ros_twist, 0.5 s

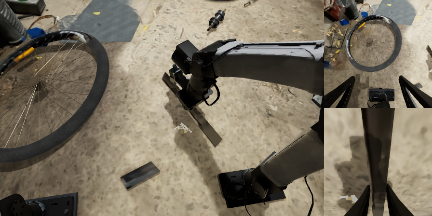R 273 -169 18, 0 -1 -100, 46 -89 1, 35. L 270 354 311, 47 -1 -88, 1 -100 2, 95. Camera 45 -5 546, 39 -11 -91, -14 -99 6

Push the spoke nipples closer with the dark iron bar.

right_twist: {linear: {x: 0.001, y: 0.000, z: 0.019}, angular: {x: 0.01, y: -0.01, z: -0.01}}
right_gripper: {position: 0.059}
left_twist: {linear: {x: 0.000, y: 0.000, z: 0.000}, angular: {x: 0.00, y: 0.00, z: 0.00}}
left_gripper: {position: 0.095}
